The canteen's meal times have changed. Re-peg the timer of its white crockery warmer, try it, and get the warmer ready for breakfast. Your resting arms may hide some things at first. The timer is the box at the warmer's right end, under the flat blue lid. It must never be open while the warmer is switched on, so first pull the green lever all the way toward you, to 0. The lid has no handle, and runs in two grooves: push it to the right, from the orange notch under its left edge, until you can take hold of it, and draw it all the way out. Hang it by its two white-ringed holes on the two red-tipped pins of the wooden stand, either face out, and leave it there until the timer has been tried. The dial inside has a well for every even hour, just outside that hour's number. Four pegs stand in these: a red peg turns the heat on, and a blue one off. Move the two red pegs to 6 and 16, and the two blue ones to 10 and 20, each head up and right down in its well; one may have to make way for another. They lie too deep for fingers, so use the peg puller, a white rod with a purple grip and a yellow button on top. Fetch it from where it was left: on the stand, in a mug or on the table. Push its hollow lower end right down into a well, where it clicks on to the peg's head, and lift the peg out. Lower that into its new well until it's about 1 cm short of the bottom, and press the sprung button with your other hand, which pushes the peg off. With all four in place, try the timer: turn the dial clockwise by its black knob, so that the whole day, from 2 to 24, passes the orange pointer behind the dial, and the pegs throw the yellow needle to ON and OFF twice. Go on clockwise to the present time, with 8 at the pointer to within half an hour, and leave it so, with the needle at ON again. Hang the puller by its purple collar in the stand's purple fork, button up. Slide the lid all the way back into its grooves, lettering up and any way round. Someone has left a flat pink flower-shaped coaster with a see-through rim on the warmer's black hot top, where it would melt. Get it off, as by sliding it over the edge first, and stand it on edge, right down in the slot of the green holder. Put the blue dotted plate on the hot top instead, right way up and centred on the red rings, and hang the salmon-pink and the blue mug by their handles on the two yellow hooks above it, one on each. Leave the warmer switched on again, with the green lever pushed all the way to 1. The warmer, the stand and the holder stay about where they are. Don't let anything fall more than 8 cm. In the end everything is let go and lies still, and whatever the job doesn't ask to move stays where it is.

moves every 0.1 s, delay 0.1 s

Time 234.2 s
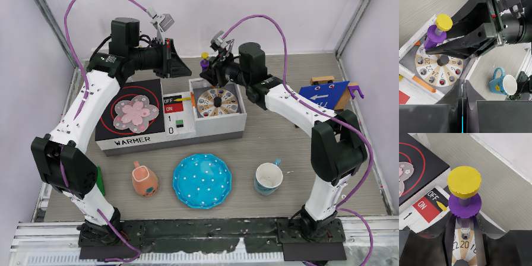C559 R498672412424522561562501578020 L490652397584537540554452431000

R499508500 L503502518501503500500
R499510500 L502504514500504500500
R499511499 L501504511499504500500
R499512499 L501502512500503500500
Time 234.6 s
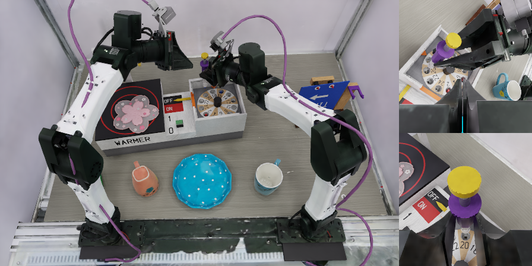C559 R498673413424522561562501578020 L490652403584536540554452430000

R500511499 L501503511499503500500
R500510499 L502505510499503500500
R500510499 L502505510499503500500
R499510499 L501505510499503500500
